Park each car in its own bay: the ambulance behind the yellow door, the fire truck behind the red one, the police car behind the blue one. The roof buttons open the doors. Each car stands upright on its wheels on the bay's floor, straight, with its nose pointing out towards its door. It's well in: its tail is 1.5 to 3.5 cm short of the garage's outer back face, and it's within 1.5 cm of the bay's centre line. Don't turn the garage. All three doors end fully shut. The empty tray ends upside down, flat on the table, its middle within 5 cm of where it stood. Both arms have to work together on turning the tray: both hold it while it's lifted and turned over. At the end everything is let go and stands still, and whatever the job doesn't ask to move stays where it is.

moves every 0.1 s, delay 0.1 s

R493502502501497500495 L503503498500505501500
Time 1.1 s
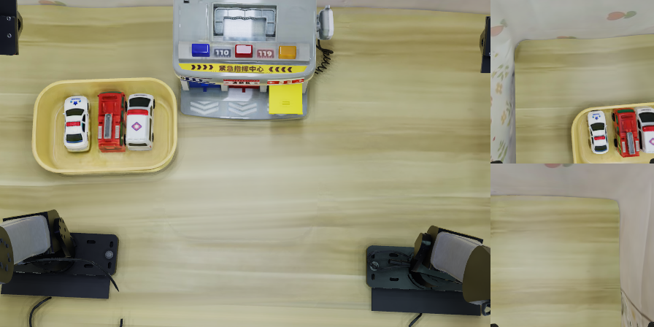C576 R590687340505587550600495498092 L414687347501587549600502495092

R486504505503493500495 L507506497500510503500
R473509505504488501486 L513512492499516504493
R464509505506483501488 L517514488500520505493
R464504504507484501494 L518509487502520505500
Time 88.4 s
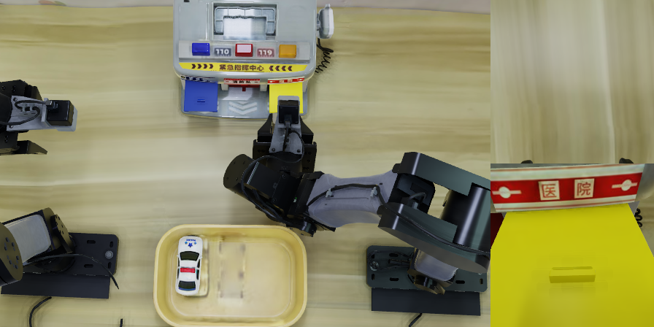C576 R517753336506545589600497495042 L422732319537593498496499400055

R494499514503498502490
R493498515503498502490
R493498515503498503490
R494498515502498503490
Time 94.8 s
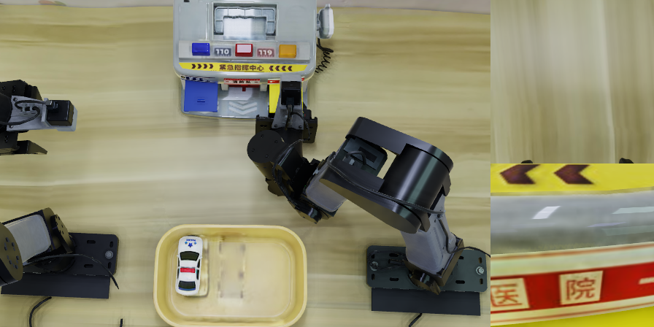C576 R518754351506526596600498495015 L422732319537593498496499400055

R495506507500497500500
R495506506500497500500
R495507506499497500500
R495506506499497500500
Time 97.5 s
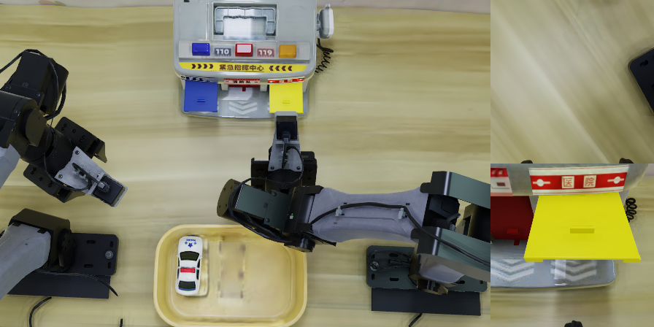C576 R515745325503551586600496498000 L442732301528595491444509418055

R511469493496500497500 L507508490501504506500
R503459496497500501500 L511508489503508506500
R502462497498500502500 L509507493503505505500
R504470510499499500500 L510508494504506505500
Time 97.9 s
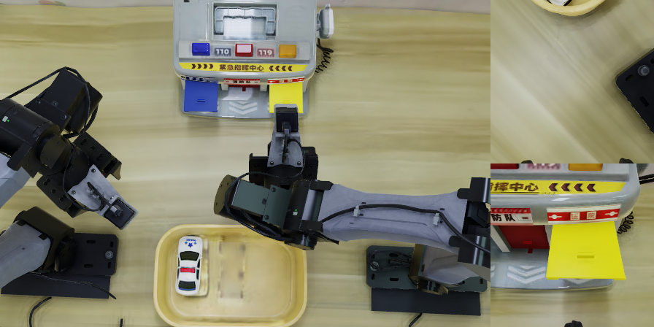C576 R513735324501554584600499499000 L446733296524596488434507425055

R507479522500499497500 L512508493504507504500
R506479533501498496500 L516508491505511504500
R500479523502496498500 L511507497505505503500
R497489523504497502500 L515507494506508504500
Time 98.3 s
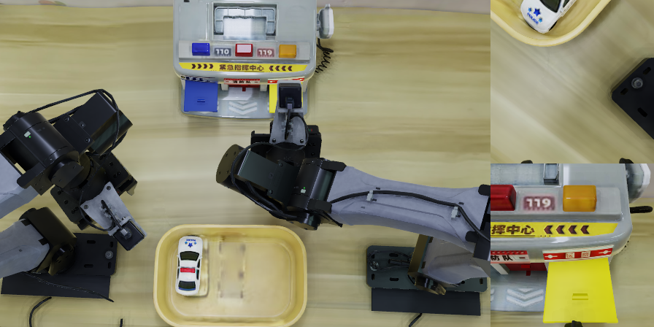C576 R515731332503555583600498498000 L450733291520597486424507436055

R499501526504500505500 L520508490506513504500
R502504522504501504500 L517507492505511503500
R504521511 L520507492506511503500
R502534500500498498500 L524506491507513503500
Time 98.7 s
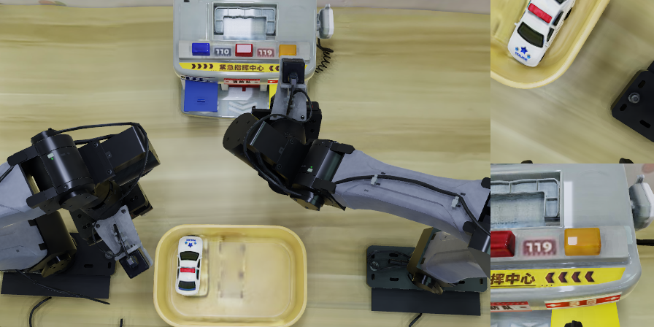C576 R514730340501552585600503497000 L455734285516598486414507450055

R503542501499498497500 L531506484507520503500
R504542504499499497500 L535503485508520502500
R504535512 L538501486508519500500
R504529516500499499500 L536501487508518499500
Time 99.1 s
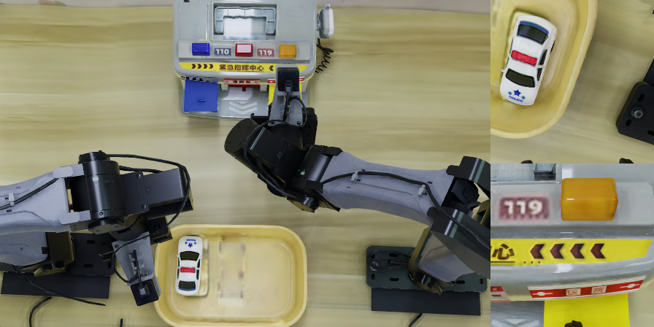C576 R514742341501554584600500498000 L461737277504599486404500473055

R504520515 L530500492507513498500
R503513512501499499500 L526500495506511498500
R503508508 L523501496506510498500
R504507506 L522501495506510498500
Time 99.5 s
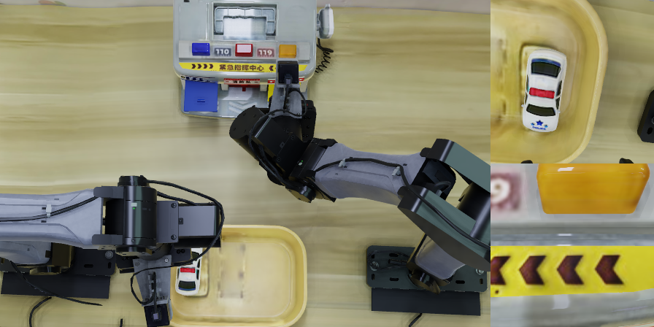C576 R515748347502554584600500498000 L467737272500599488401499489055

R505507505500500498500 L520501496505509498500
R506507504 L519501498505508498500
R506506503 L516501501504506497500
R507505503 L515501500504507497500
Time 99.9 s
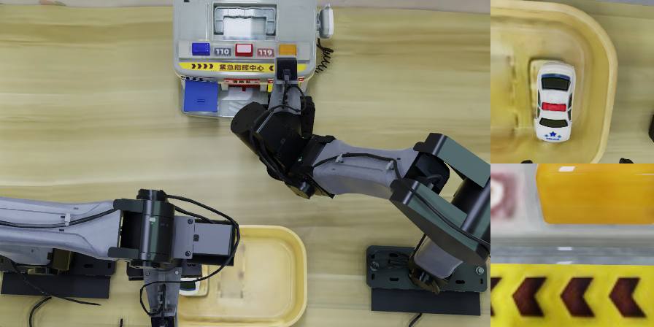C576 R515750349501554584600500499000 L471737269498599490400498496055

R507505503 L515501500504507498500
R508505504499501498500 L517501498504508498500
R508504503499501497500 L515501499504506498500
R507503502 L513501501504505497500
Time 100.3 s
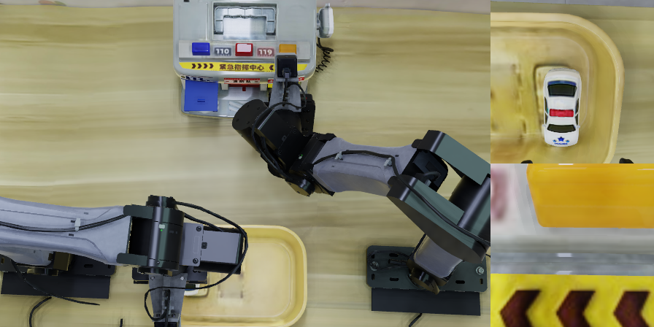C576 R515750350501554584600499500000 L472737268497599490400497501055

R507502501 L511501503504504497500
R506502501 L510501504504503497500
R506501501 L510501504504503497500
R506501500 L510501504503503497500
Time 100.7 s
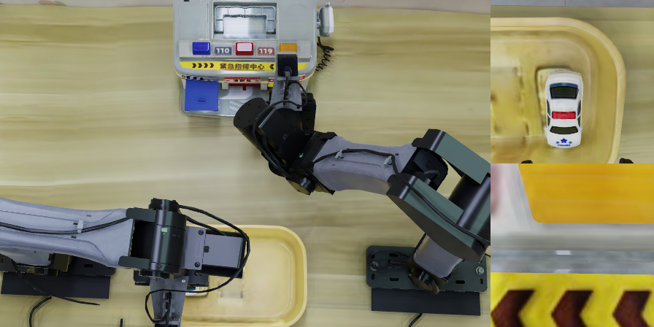C576 R515751350501555584600499500000 L473737268498600491400498503055

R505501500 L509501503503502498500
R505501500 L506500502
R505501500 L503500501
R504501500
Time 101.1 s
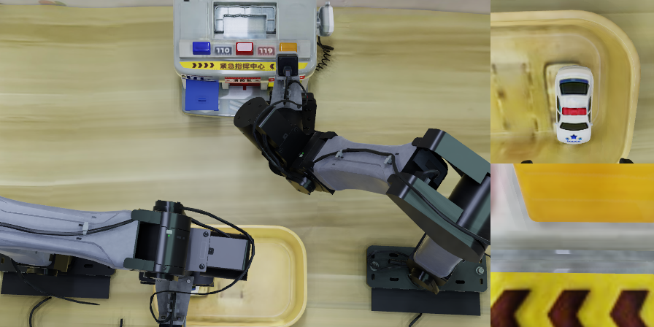C576 R516751350501555584600498500000 L475738268499600494400500504055

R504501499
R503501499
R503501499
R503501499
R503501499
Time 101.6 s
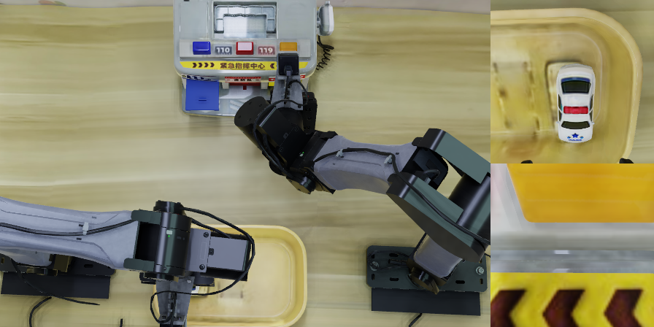C576 R516751350502554584600498499000 L476738269500600494400500505055

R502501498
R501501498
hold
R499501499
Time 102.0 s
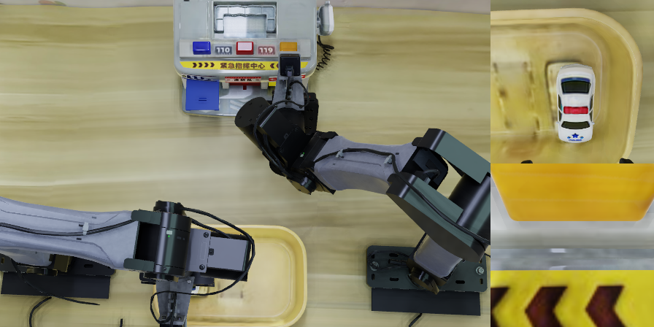C576 R517751350503554584600497498000 L476738269500600494400500505055

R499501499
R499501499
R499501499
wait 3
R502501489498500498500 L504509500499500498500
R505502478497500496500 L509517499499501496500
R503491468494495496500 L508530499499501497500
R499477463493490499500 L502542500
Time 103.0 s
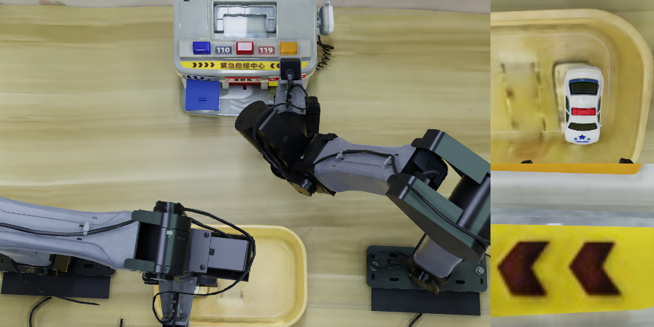C576 R518753347505557582600493499000 L477739268502600494400503505055

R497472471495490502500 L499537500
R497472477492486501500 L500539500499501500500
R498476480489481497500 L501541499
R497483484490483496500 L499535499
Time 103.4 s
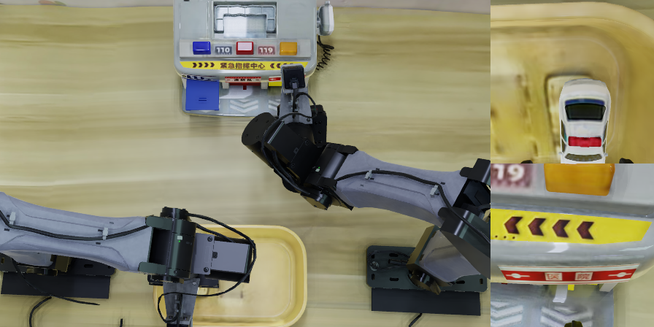C576 R518744340496560580599495509000 L477750269501600494400501505055

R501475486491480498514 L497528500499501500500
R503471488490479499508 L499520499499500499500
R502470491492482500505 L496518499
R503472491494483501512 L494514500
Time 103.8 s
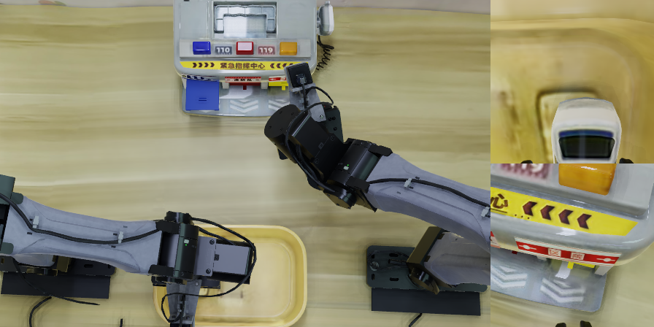C576 R521738336486568572597494525009 L477757269501600494400501505055

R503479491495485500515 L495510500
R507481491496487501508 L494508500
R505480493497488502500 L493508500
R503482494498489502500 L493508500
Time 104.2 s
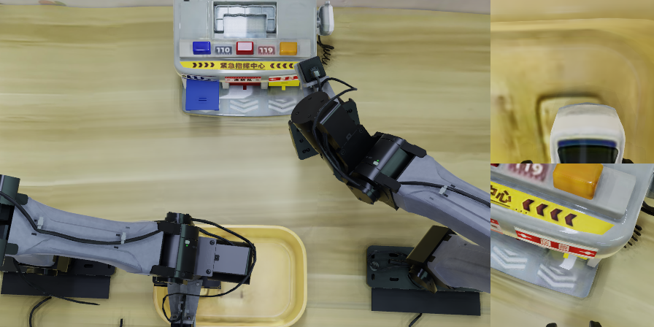C576 R525734334479572566593495536021 L477758269502600494400502505055

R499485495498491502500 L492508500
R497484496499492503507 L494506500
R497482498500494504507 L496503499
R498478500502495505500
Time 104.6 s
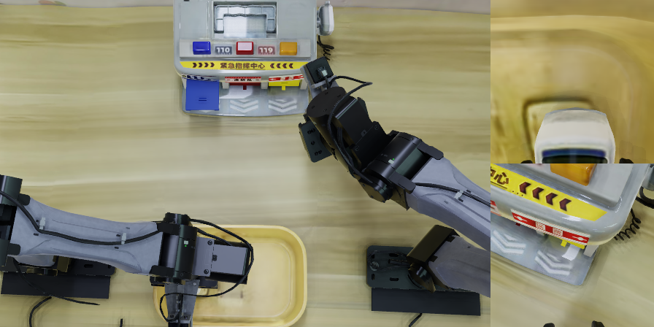C576 R528734332477575562591495541026 L476760269500600494400501505055

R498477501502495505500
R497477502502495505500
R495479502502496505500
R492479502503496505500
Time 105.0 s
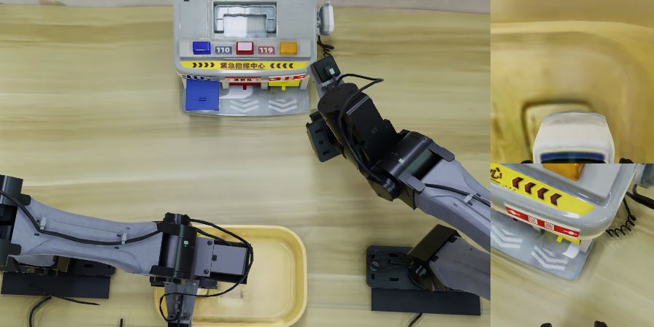C576 R530733332476576560590495543027 L476760268500600494400501505055

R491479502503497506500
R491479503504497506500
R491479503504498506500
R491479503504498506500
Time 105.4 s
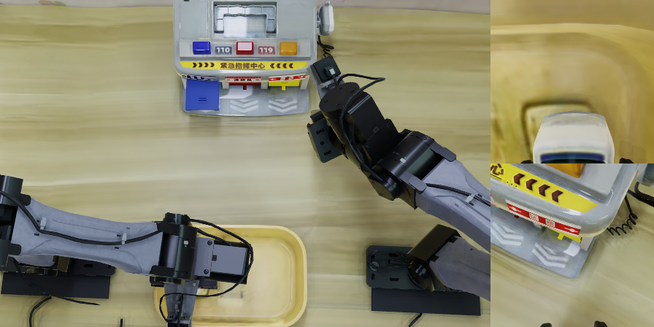C576 R530733332475576559590495544027 L476760268500600493400501505055

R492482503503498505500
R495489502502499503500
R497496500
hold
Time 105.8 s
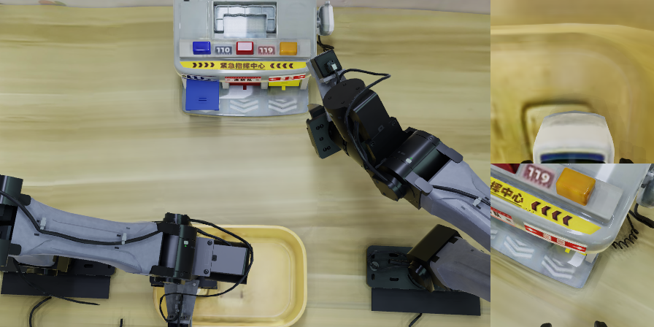C576 R528728333471573561589498545027 L476760268500600493400501505055

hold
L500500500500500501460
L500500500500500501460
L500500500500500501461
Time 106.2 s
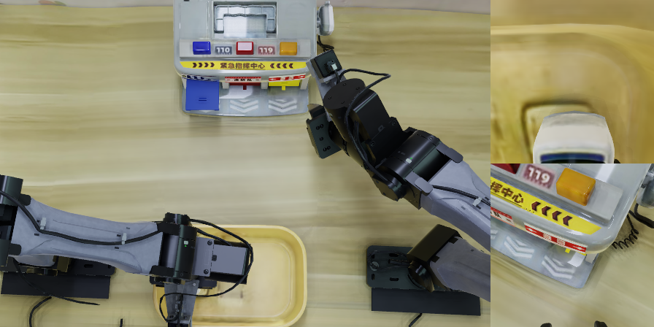C576 R528728333471573561589498545027 L476760268500600493400500505040

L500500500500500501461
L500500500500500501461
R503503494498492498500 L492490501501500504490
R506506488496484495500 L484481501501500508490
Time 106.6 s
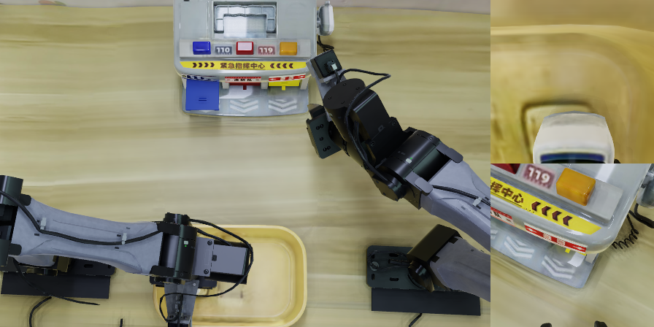C576 R528728332470573561589498546027 L475760268500600493400500505040

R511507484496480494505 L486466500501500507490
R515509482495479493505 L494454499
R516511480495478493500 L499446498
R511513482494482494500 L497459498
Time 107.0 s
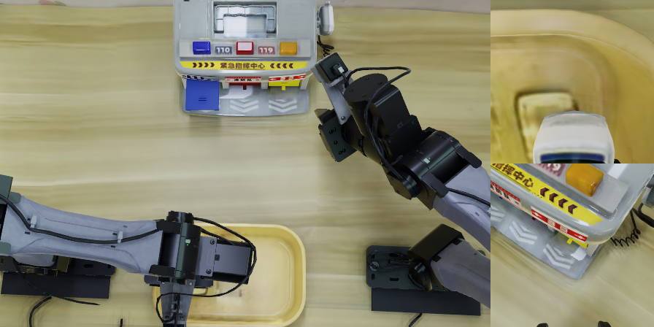C576 R532727330465575556582495558032 L473752268494600494400494505040

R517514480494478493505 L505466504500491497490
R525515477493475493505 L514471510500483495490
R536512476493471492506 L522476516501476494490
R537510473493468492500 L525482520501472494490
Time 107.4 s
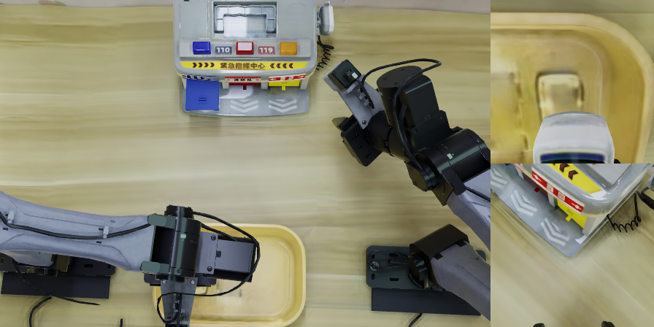C576 R540728328462579548572493569037 L476744269496600494400496499040

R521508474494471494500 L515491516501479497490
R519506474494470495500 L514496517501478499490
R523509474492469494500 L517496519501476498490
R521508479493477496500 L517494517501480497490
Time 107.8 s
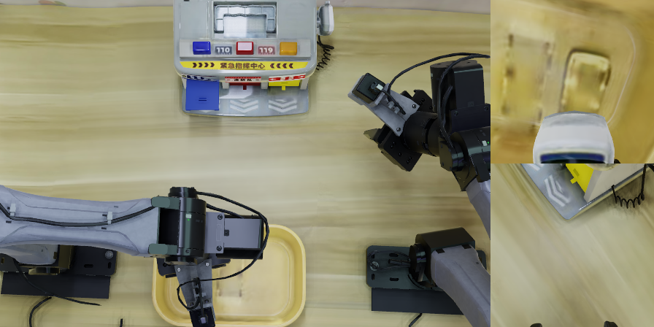C576 R551729324460584537554489583039 L480742274499600493403497478040

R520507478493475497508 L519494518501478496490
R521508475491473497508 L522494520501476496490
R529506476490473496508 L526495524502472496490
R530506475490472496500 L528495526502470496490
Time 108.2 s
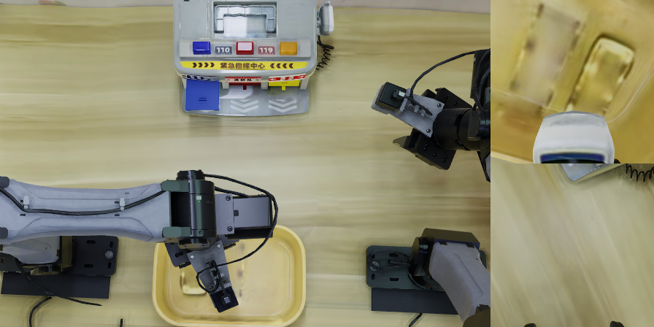C576 R562730322462588527538489592047 L483742278498600493409496458040

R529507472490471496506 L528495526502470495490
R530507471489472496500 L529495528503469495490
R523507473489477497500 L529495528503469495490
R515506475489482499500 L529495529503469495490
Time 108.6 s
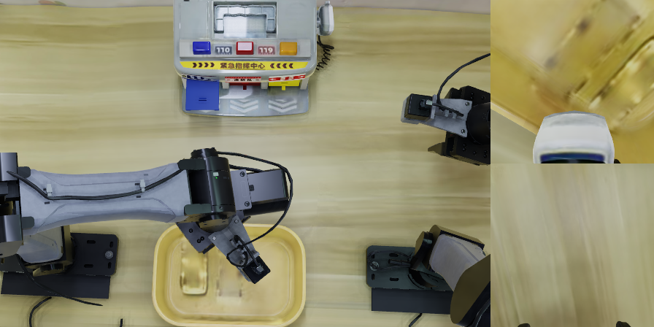C576 R574731320465592515516490598053 L488743285499600493424495435040

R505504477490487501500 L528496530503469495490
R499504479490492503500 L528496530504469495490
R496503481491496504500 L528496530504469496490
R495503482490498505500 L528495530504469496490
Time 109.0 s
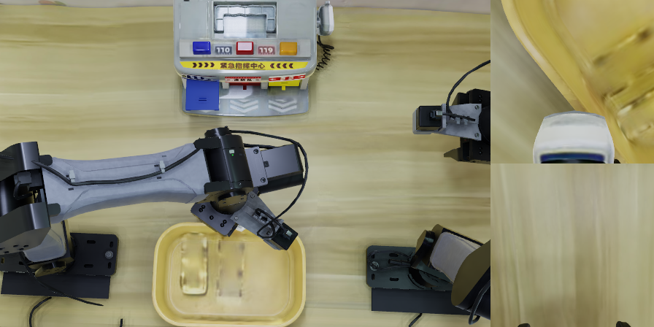C576 R578731318467594510504491599053 L494744291501600493445495417040

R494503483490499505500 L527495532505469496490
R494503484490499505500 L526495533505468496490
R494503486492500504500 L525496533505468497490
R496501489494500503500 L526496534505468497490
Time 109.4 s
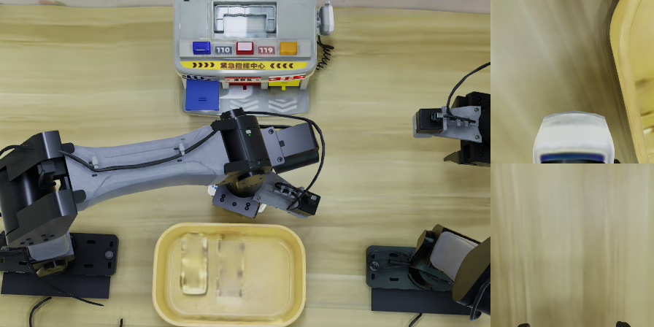C576 R578731317465594506503495600053 L501744298502600494470495405040

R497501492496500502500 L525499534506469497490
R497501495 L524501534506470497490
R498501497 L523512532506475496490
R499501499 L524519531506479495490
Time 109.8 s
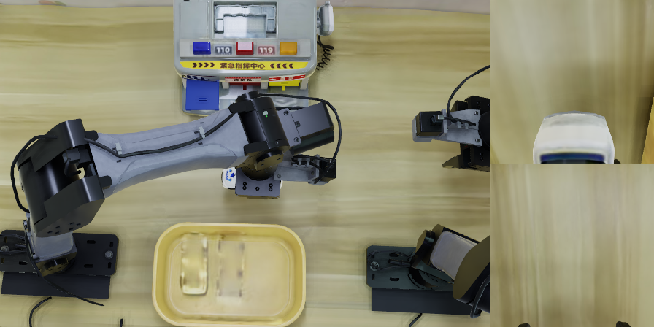C576 R577731314464593502503499600053 L507746305503600496496496400040

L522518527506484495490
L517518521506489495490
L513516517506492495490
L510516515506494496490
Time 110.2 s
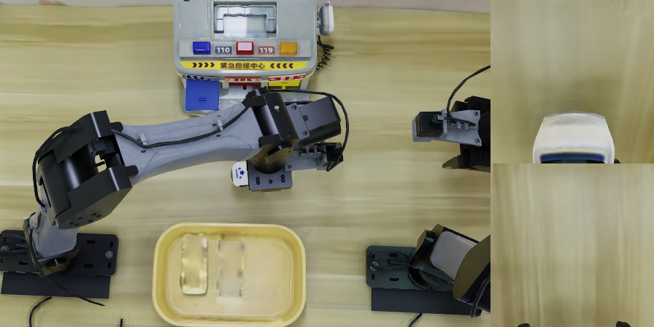C576 R577731314463593502503499600053 L510752308504600496509496400040

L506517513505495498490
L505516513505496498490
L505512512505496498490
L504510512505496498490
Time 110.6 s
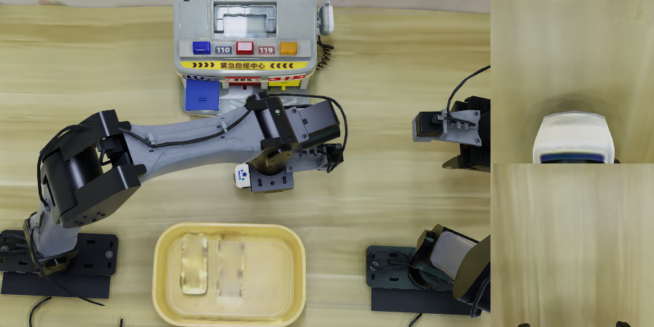C576 R577731314463593502503499600053 L511757309505600497510496401040

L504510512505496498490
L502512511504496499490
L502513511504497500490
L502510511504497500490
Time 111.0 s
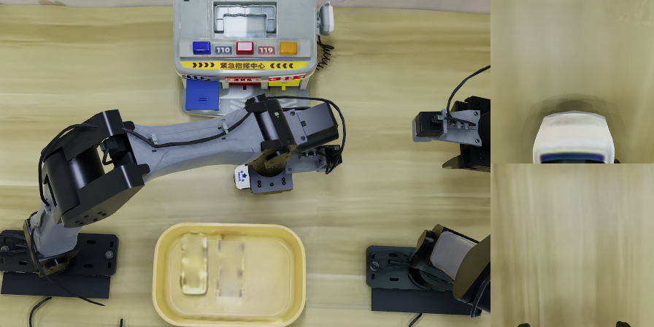C576 R577731314463593502503499600053 L511759309505600497510496401040

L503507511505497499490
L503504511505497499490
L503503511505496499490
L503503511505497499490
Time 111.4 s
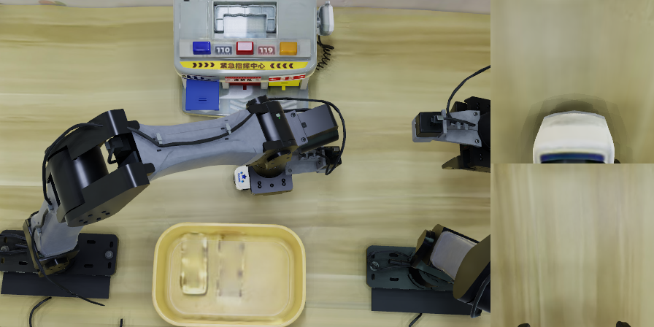C576 R577732314463593502503499600054 L511760309504600497510496401040

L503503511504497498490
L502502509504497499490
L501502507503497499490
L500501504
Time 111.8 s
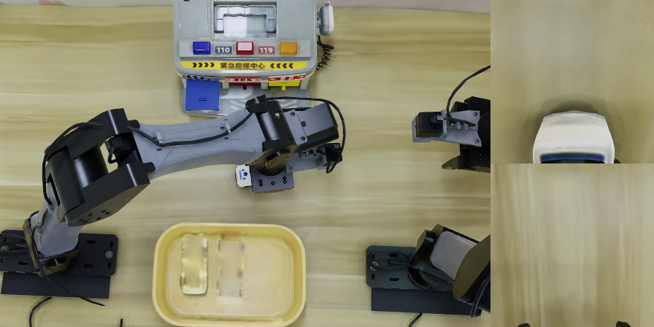C576 R577732314463593502503500600054 L512761310506600500512499401040

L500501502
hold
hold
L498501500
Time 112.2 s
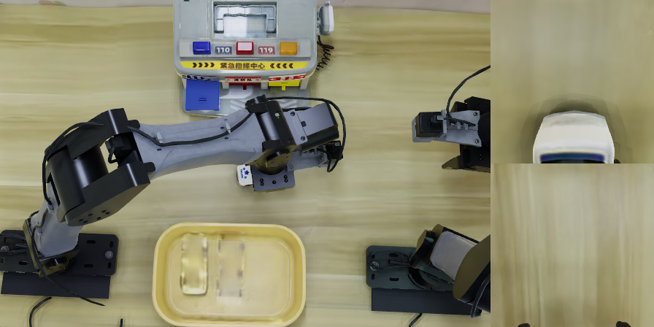C576 R577732314463593501503500600054 L512761311506600501513500401040

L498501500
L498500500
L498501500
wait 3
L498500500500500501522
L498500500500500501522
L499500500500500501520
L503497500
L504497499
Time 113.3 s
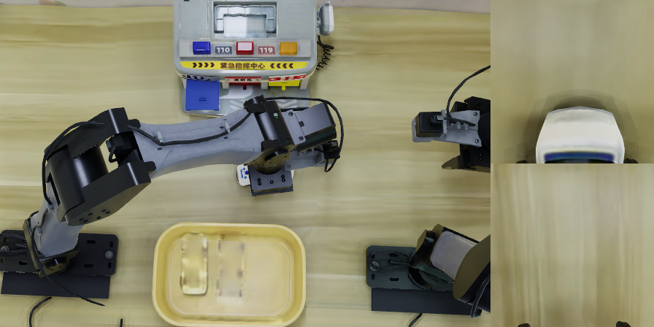C576 R577732314463593502503499600054 L511762312505600501514501401061

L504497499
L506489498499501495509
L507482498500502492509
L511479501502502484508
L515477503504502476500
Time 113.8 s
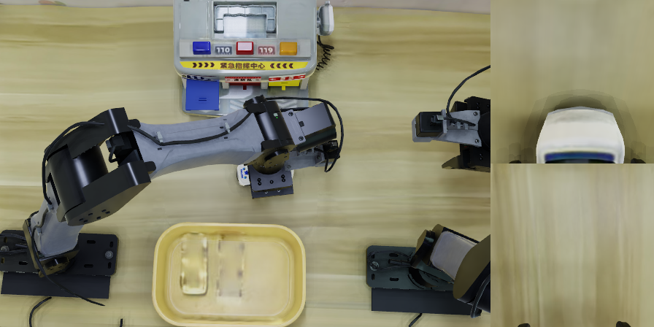C576 R577732314463593502503499600054 L511762312506600502514501401070

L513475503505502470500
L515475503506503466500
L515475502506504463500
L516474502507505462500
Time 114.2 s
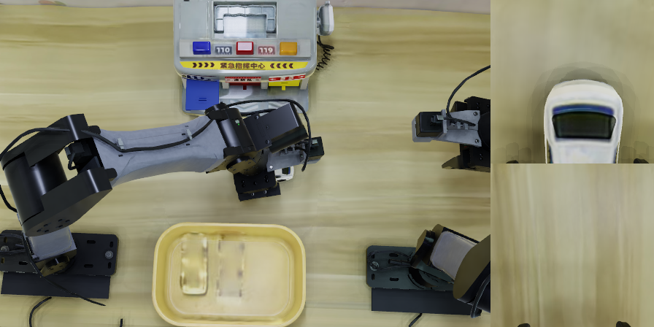C576 R577732314463593502503499600054 L508760311524597505516501401073

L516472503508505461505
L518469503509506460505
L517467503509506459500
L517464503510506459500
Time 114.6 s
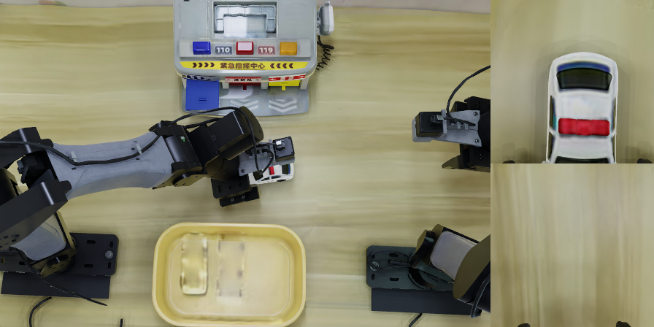C576 R577732314463593502503499600054 L504760311549587508517499402077

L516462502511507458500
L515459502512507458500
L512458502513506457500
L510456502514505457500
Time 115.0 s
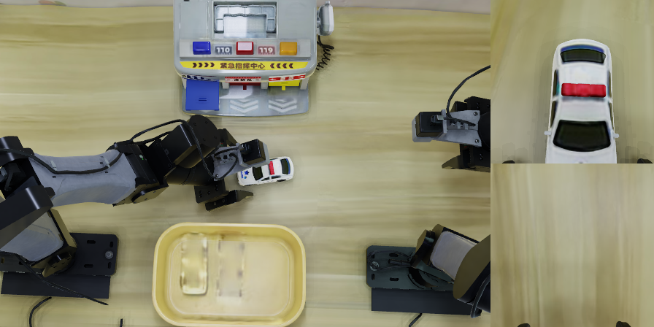C576 R577732314463593502503499600054 L501760310571570511517498401077

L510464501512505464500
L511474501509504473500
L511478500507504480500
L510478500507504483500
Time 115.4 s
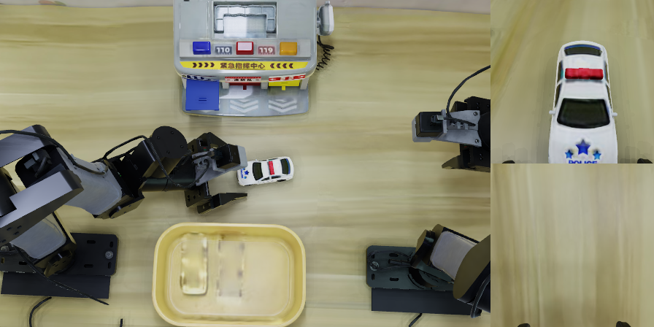C576 R577732314463593502503499600054 L499761310584553514517499401077

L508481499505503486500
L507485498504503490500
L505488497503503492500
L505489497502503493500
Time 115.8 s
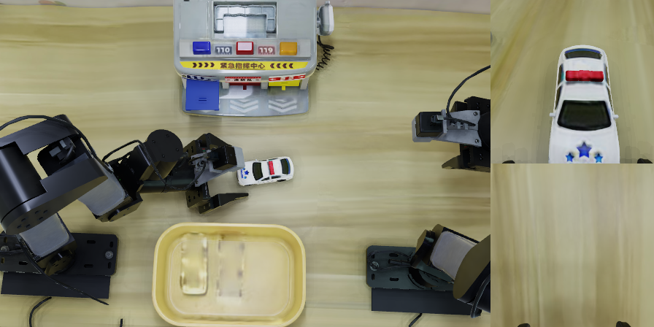C576 R577732314463593502503499600054 L500761311586548514517500401077

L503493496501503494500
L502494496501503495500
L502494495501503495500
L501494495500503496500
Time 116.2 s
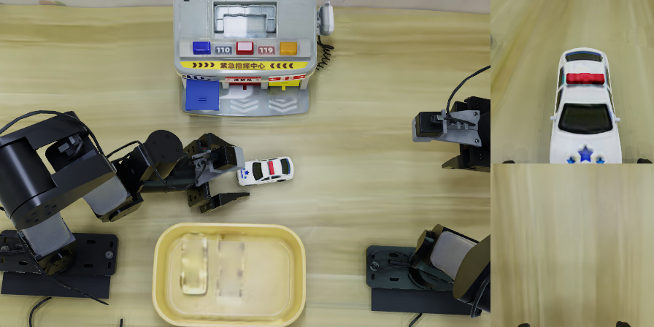C576 R577732314463593502503499600054 L500761311587547515516500401077

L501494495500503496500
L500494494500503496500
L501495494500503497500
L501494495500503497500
